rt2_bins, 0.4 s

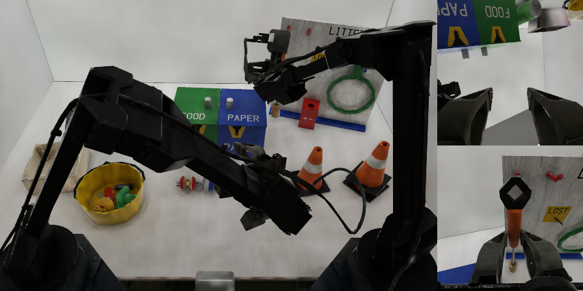R 555 -168 209, 92 -29 -27, -29 -96 3, 20. L 234 -18 203, 86 49 -16, -47 87 15, 43. Camera -257 -6 697, 72 1 -70, 1 -100 0

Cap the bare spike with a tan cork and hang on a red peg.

0 128 128 128 128 128 128 255 128 128 128 128 128 128 87
